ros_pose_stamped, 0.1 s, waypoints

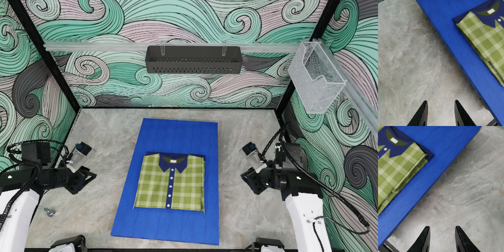R 230 -257 217, 51 36 -78, 57 -82 -1, 33. L 229 277 216, 52 -37 -78, -56 -83 1, 33. Camera -117 -55 885, 64 0 -77, 0 -100 1
right_pose: {position: {x: 0.2295, y: -0.2571, z: 0.2169}, orientation: {x: -0.901, y: -0.281, z: -0.315, w: 0.103}}
right_gripper: {position: 0.0327}
left_pose: {position: {x: 0.2288, y: 0.2771, z: 0.2156}, orientation: {x: 0.901, y: -0.276, z: 0.318, w: 0.105}}
left_gripper: {position: 0.0334}

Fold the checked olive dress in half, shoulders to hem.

finished: true
